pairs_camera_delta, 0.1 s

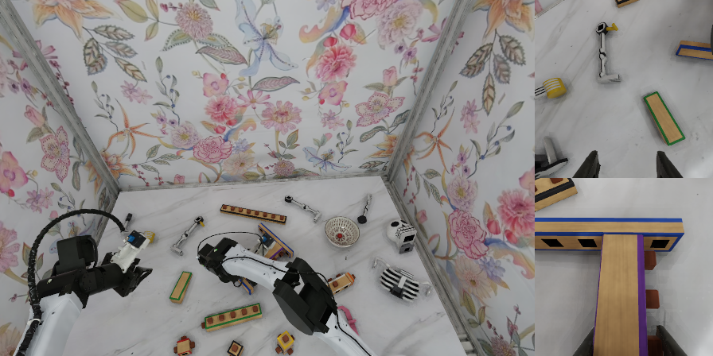R -11 276 903, 53 14 84, 69 51 -52, 43. L -339 241 755, 32 9 94, 83 45 -32, 46. Camera 866, -2 -70 -72

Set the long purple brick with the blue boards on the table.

R: position x=+1 y=+4 z=+7 rotation rx=+1.1 ry=+0.4 rz=-0.5 grip=-43 | L: rotation rx=-0.1 ry=+0.0 rz=+0.0 grip=+1
